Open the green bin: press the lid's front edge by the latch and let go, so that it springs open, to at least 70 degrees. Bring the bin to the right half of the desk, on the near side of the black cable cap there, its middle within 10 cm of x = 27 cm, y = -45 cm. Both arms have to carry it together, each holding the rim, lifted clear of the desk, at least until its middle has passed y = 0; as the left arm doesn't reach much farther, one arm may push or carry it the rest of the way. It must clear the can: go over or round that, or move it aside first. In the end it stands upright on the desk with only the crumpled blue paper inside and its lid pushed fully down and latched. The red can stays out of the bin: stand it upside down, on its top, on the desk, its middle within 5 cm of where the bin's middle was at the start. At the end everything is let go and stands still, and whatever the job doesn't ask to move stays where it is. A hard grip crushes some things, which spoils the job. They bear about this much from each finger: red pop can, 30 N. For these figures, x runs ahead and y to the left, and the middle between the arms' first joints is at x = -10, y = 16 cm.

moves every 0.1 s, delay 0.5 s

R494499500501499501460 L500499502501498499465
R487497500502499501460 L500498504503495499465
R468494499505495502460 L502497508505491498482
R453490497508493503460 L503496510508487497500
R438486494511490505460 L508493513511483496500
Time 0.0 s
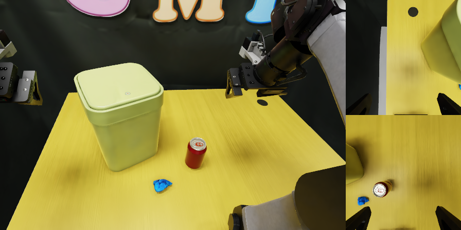C542 R553570351493588546599500514092 L419570329494589546599498517092

R431481492513489506477 L509489514514479496500
R427479492514488506495 L511486515516478496500
R426480494514487507500 L511485515517477495500
R426481495513487507500 L509487514516478495500
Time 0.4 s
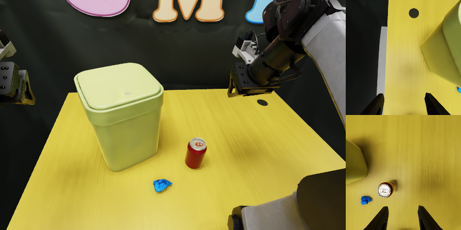C542 R546570352489588546598501520033 L419571331494588547598496521058

R426481496513487507500 L508487513515479496500
R431484498511488506500 L506488511514482497500
R435483500511490506500 L505488510513484497500
R448480502510493506500 L503489507511486498500
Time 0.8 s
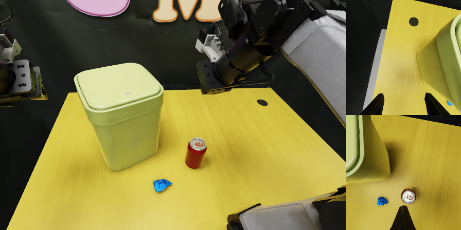C542 R521566347474582551591503541000 L424571335490584553593490534058

R456478502510494507500 L502489506510489498500
R470480504508497506500 L501490504508492499500
R479484503506498505500 L501491502506494500500
R488485504505500504500 L500490501505496500500
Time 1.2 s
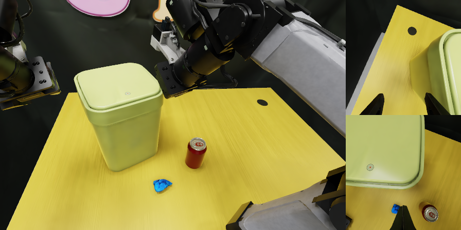C542 R496565342461577550580502560000 L429570339485580559587482546058

R493486505505501504500 L499491500505497501500
R495486505504502504500 L497491500505497501500
R495487505504502504500 L498491500505498501500
R496487504504502504500 L498492499504498501500
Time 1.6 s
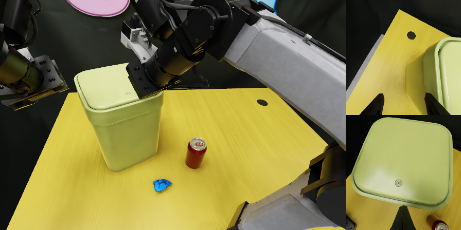C542 R483563341454574549574501568000 L431570340482577561583478552058

R496487504504502504500 L498492499504498501500
R496489504503501503500 L498493499504498501500
R498492503502501502500 L499495499
R499497502 L499498500
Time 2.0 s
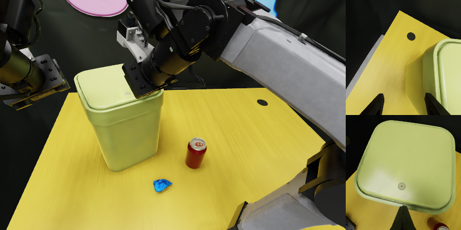C542 R482563341453573549573501568000 L431570341481577561582477553058

hold
hold
R500502499
R500502499
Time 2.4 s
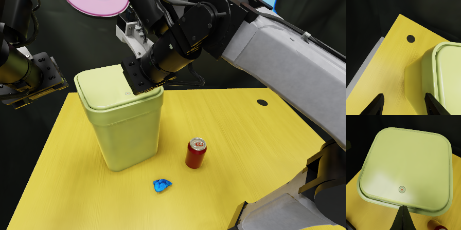C542 R481560342452570552574501568000 L431568340480575564581476553058

hold
hold
hold
hold
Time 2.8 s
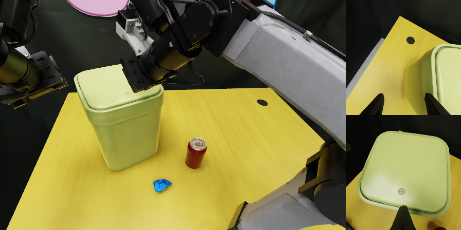C542 R481559342452570553574501567000 L431567340479574564581476554058

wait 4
R492501507501500501500
R484501515502501503500
R479517519502501503500
R479531520503501504500
R490537512501501502500
R498534506500501501500
R503516501500501501500
R508518496498500497500
R511511495495501494500
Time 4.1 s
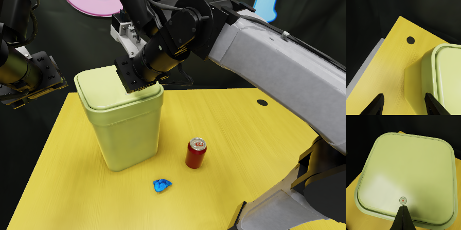C542 R477564345451570553574501567000 L431568340479574564581476554058

R514504494494501492500
R527488492493505492500
R539475491493508492500
R552479488494512493500
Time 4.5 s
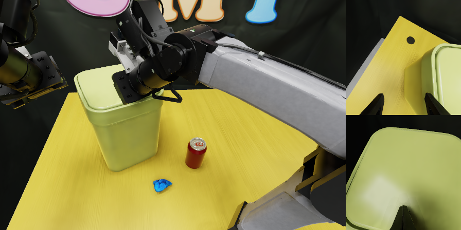C542 R474571347449567555574501567000 L431568340479574564581476554058

R560487489495514495500
R559498487495513494500
R556498485496511495500
R542501488497508496500
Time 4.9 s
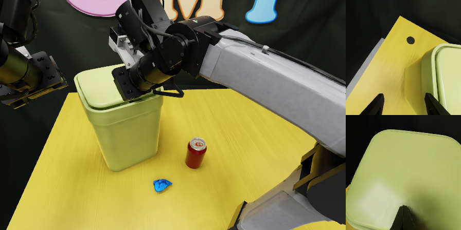C542 R474568347450568554575501567000 L431568340479574564581476554058

R531503491497506497500
R521505494498504497500
R516506495498503497500
R514505495498503498500
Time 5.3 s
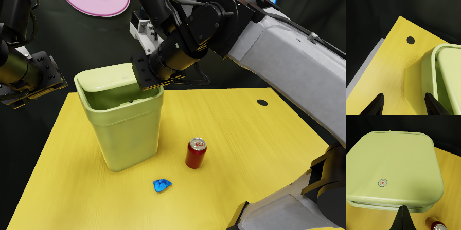C542 R488560345458570558582502557000 L431568340479574564581476554058

R514503495499502498500
R513502495
R513502495
R511501496
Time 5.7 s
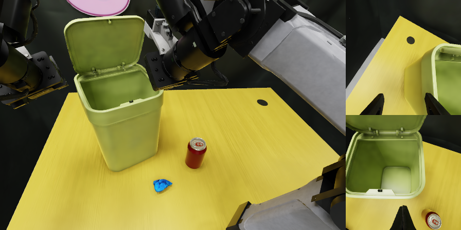C542 R494559344461571559584501554000 L431568340479574564581476554058

R507501498
R503502499
R501502500
hold
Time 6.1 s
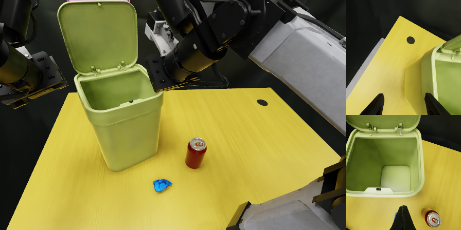C542 R495560343462572559585501553000 L431568340479574564581476554058

hold
hold
hold
R496501508500499501540 L502500502499499501500
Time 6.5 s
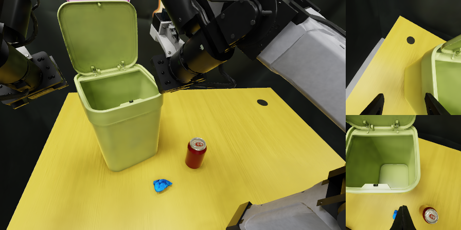C542 R497559342464572559585500552000 L431568341479574564581476554058

R493502515501497501540 L504500503498497502500
R490509534501497501540 L514499511497497505500
R483516550501495502518 L522494516497496508500
R475528565500496501510 L529498522497497511500
R469535571499496501500 L531505524496497514500
R466533562499495502500 L519513516496497513500
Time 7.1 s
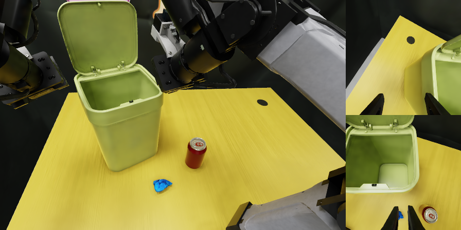C542 R499560343465572559586500551027 L431568341479574564581476554058

R466528552500496503500 L508515509496497512500
R470513537502496505500 L496510501498496509500
R473502528504496506500 L493511499499496508500
R478494521504496506500 L495511499498497507500
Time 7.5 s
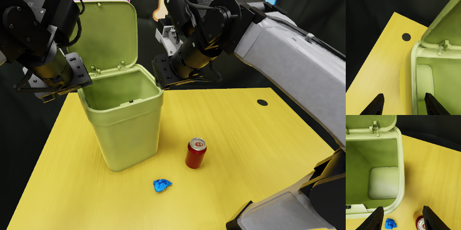C542 R500565355469574560588499547056 L441570347478576561584483552058

R481493517504496505500 L497508500499498505500
R484492514504496505500 L497502501501498504500
R485493511503496504500 L497500500501498503500
R486492510503496504500 L497498500501498503500
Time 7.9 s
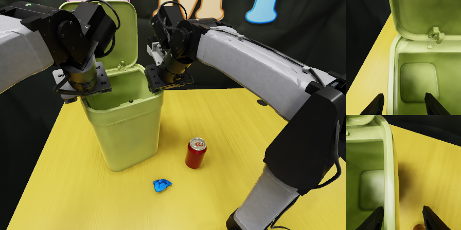C542 R494581371473580554588498547056 L447577352470577556586495552058

R486493509503497504500 L497497500501498503500
R487493509503497504500 L497497500501498503500
R487493508503497504500 L497497500501498503500
R488494507502497504500 L498497500
